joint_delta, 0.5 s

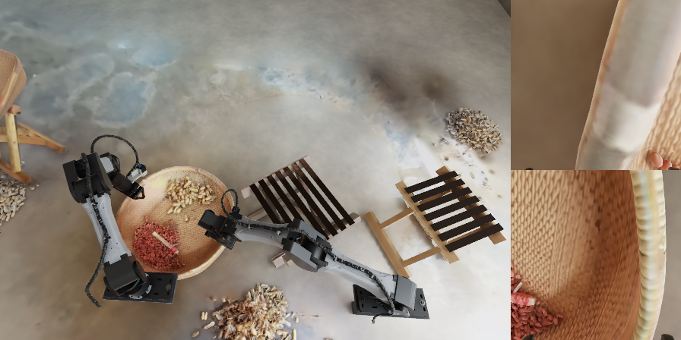R joints 70 171 140 -41 3 92, 211 179 151, 15 28 -95, -35 -88 -32, 71. L joints 30 162 107 -37 9 56, 404 584 89, 5 -16 -99, -43 -89 12, 75. Camera -98 31 1202, 51 2 -86, 5 -100 1

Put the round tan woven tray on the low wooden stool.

R500502504469506505499 L500500500500500500501
